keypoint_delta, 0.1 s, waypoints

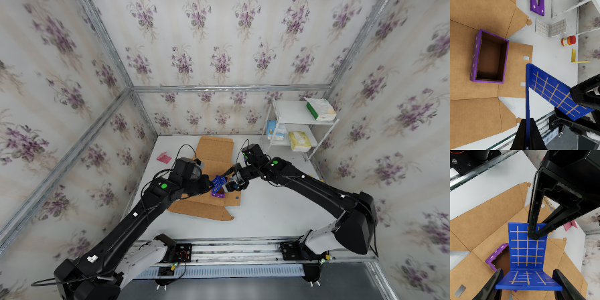R 6 572 296, -79 61 -1, -45 -58 68, 54. L -56 586 283, 61 71 35, 76 -65 -2, 3. Camera 788, 0 77 64, 100 -1 0

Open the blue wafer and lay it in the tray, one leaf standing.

R510506509483478487493488472 L488506500510488499519483502
